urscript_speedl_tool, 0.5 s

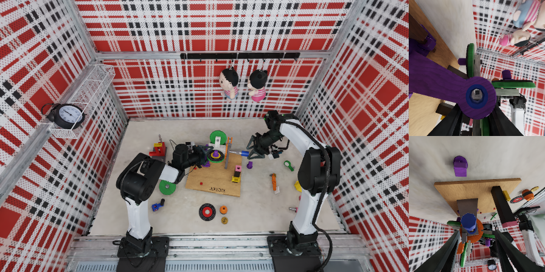R 216 723 499, -57 82 -4, -12 -13 -98, 61. L 29 748 526, 81 19 55, 5 -97 25, 40. Camera 880, 0 77 64, 100 0 0

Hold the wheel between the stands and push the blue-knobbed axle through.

speedl(in_tool([0.002, 0.013, -0.016, 0.31, -0.16, -0.40]), a=5) # right
rq_move(134) # right
speedl(in_tool([0.000, 0.000, 0.000, 0.00, 0.00, 0.00]), a=5) # left
rq_move(255) # left
